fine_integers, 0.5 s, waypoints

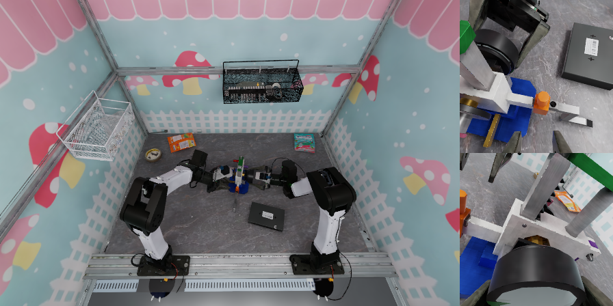R 376 -72 70, 30 93 -23, 85 -16 50, 73. L 311 54 100, 0 -83 -56, -100 -1 2, 28. Camera -125 46 876, 63 -1 -78, -1 -100 0
37575,-7178,7008,-13563,-16888,-16126,7270,31093,5362,10000,16448,-16166,8507,2794

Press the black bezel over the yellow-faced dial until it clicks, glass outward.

37593,-6867,7046,-13399,-16995,-16200,6000,31092,5375,9984,16458,-16166,8500,2836
